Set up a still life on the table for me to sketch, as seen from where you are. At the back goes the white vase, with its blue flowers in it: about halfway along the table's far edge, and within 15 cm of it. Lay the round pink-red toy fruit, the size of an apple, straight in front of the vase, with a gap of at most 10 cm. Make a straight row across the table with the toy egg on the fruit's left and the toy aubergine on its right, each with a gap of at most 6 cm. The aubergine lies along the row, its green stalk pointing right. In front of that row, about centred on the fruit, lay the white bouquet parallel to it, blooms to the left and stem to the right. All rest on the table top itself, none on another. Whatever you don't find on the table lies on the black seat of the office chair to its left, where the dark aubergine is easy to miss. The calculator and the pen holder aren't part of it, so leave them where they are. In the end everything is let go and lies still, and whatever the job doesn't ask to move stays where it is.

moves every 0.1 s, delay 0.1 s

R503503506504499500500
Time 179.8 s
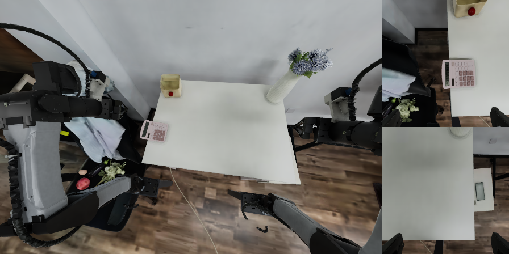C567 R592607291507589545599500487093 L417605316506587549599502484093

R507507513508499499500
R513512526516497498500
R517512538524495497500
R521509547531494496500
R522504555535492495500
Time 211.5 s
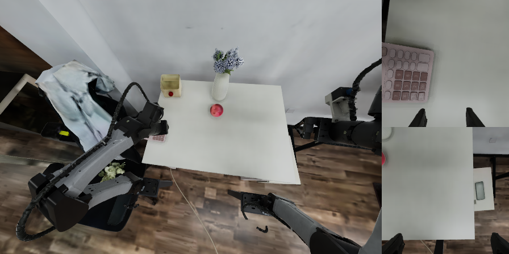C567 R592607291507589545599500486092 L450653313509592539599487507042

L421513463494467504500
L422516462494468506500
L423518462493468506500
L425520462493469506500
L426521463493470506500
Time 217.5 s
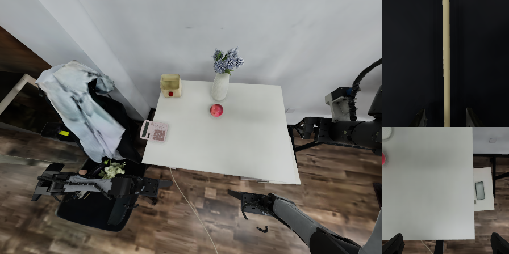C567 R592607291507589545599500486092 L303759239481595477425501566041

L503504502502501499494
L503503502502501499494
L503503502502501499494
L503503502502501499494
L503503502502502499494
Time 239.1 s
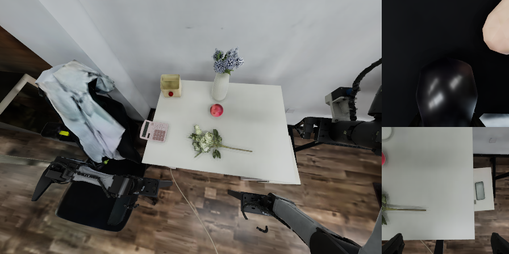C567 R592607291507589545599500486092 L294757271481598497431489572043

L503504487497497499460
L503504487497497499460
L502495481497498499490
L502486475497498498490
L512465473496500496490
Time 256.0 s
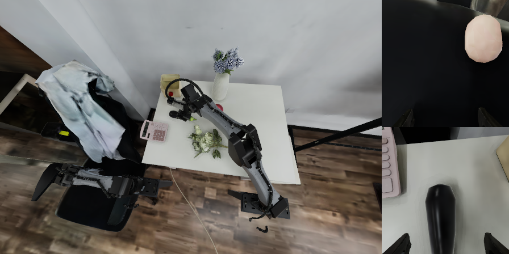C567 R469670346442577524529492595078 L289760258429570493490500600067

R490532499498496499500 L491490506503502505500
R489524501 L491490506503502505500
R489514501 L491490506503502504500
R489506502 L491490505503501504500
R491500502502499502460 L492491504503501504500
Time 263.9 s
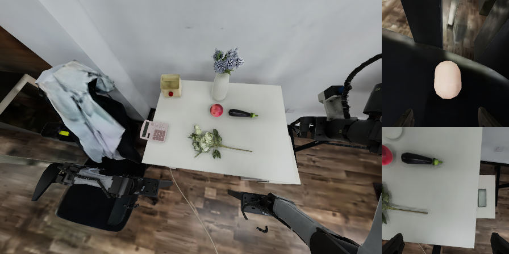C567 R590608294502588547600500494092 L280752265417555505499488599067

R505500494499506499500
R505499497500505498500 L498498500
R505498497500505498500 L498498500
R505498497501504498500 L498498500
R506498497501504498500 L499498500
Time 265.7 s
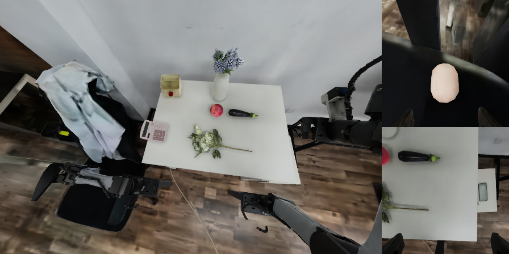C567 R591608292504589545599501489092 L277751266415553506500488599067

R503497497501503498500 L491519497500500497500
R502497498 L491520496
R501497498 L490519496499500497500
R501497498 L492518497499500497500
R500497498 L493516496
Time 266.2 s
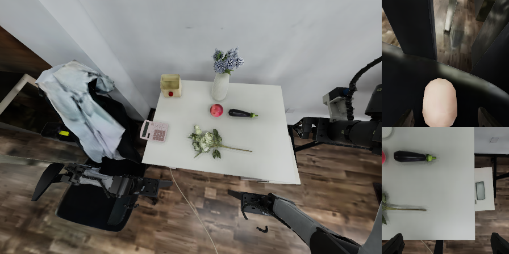C567 R592608292506589544599500487092 L271754268414550507501487599067

R500497498 L496515495499500497500
R500497498 L497514494499500497500
R500498499 L500513493499500497500
R500498499 L502511493499499497500
R500498499 L503510492498499497460
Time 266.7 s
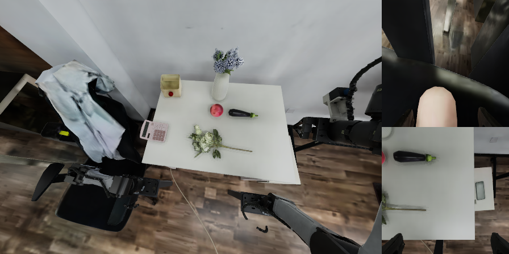C567 R592608292506589544599500487092 L268756269414550508501486599067

R500498499 L503508493498499497460
R500498499 L502507493499499497460
R500498499 L502507493499499497464
L502507493499499498464
L502506492499499498464
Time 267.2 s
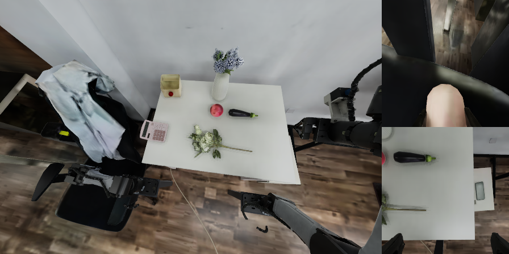C567 R592607291507589545599499486092 L268757269414551508501486599037

L501506493
L502506493
L501506493
L502506493
L502506493
L502506493
L502506493
L501506493
L502506493
L502506494
L502505496
L503506497
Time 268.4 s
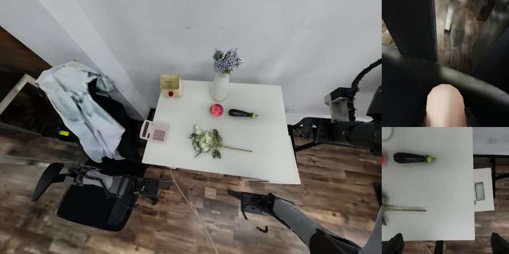C567 R592607291507589546599499486092 L268757268414551507500486599037

L502505497
L502505497
L502505497
L502505497
L502505497
L502504497
L502504498
L502504498
L502503499
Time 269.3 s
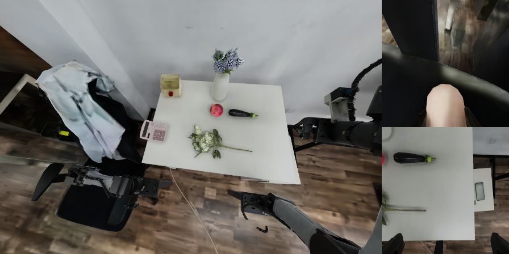C567 R592607291507589545599499486092 L268757267414551507500486599037

L502503499
L503503499
L502503499
L502503499
L502503499
L502503499
L503503499
L506500499
L510497499
L516492500
L518486501
L519480502499501497490
L517473505499502498490
L518459510499506498490
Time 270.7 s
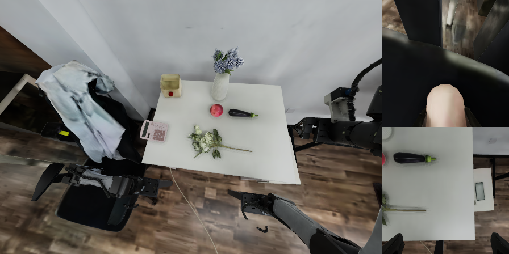C567 R592607291507589545599499486092 L277757266417555507500487599037

L517446515499510499490
L513429522499518497490
L506415530499524497490
L502410535499529496490
L504414538498532495490
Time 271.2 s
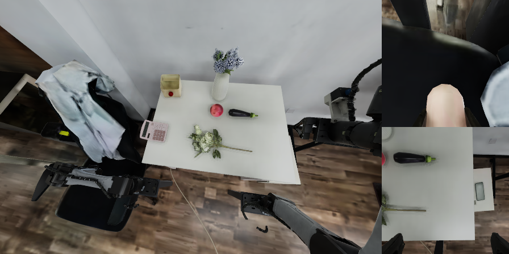C567 R592607291507589545599499486092 L290743269427567517513489599037

L516425536496534492490
L529437534494535488490
L541442532493535487490
L547440532492535488490
L554439531493535489490
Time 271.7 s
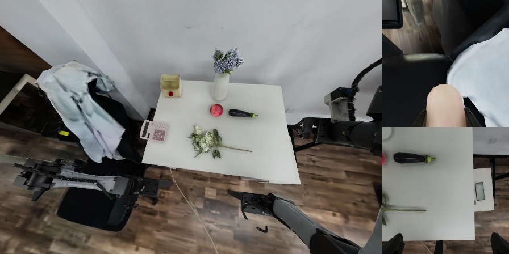C567 R592607291507589545599499486092 L294716278445575537547492588037

L557437532493535491490
L562439531494535492490
L566441527494534493490
L569443524495533494490
L571444522496532494490
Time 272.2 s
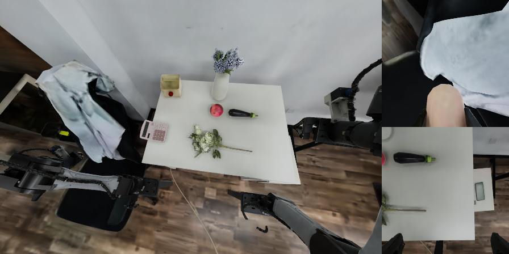C567 R592607291507589545599499486092 L311693287467583546576494564037

L572445520497531495490
L574446519497530495490
L577448517498530496490
L579450516499530496490
L581452514500529496490
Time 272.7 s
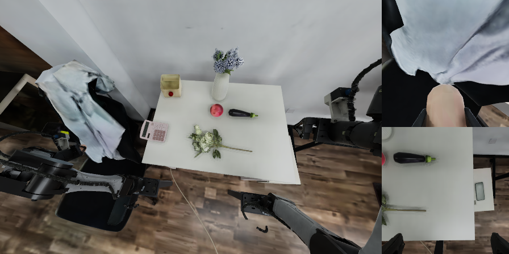C567 R592607291507589545599499486092 L333672293486586549594496534037

L581453512500529496490
L583456511500529495490
L584457510501529495490
L585460510502528495490
L586460510503528495490
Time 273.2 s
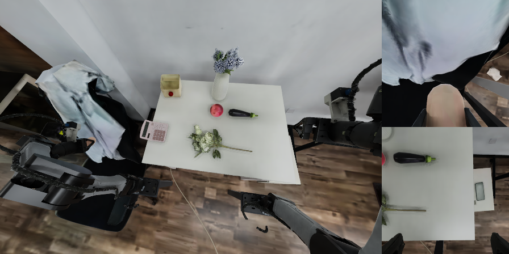C567 R592607291507589545599499486092 L358656298504587549600495500037

L586463511504528495490
L587466511504528494490
L586470512504527494490
L586473513505526493490
L584476516506525493490
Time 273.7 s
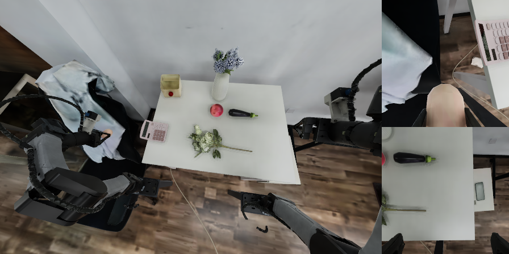C567 R592607291507589545599499486092 L387644305523586545593494464037

L582480518506524492490
L580485522505523491490
L578489524505521490490
L575492528506519489490
L572495532507518489490
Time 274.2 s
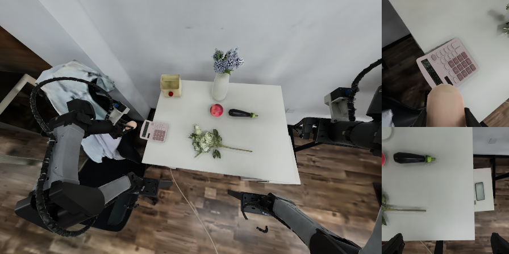C567 R592607291507589545599499486092 L419641313544583535573490432037

L570498535507517488490
L570498537507516487490
L570498539508515487490
L571496540509514486490
L572497539509514486490
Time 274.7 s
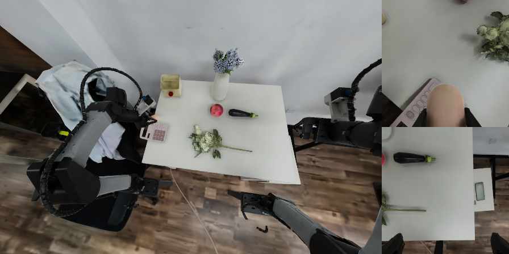C567 R592607291507589545599499486092 L445646325560577523552485416037

L572497539509513485490
L572499538508512484490
L572500537508511484490
L572501535508510484490
L572502534508510483490
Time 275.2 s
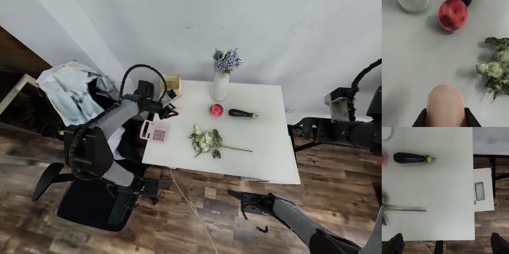C567 R592607291507589545599499486092 L471655339572568515535483408037

L571507532507509483490
L569511531506509483490
L559518525505507485490
L550523520505506487490
L535519512505504489490
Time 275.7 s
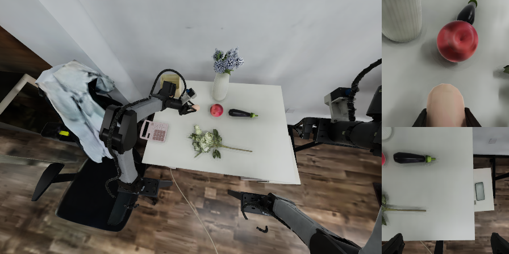C567 R592607291507589545599499486092 L495669350581557509523482404037

L525514509505503491490
L518504505505503492490
L515500503504503493490
L513499500503503494490
L512501498502503495490
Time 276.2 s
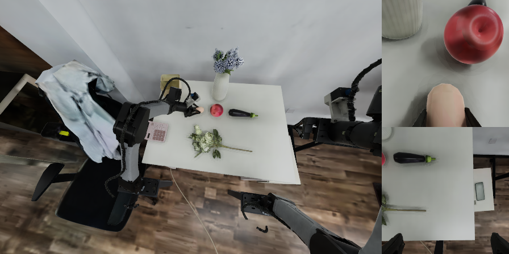C567 R592607291507589545599499486092 L500679353584553510522483404037

L511497497502503495490
L510497495501503496490
L509497494500503497490
L508497493499502498490
L508497493499502498490
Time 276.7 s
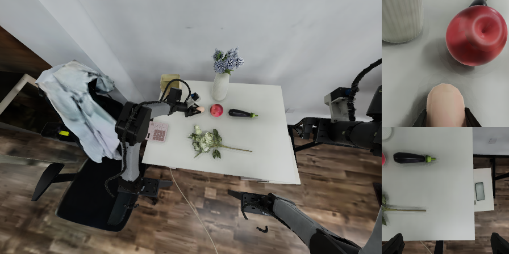C567 R592607291507589545599499486092 L501680354585551511521485403037

L508497493499502498490
L508497493499502498490
L508497493499502498490
L508497493499502498490
L507497493499502498490
L504498495
L501498497
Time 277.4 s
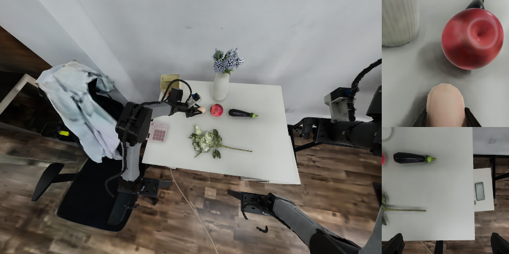C567 R592607291507589545599499486092 L503680353586550509519485403037

L500498498
L500498498
L500498498
L500498498
L500499498
L500498499
L500498500
L500498500
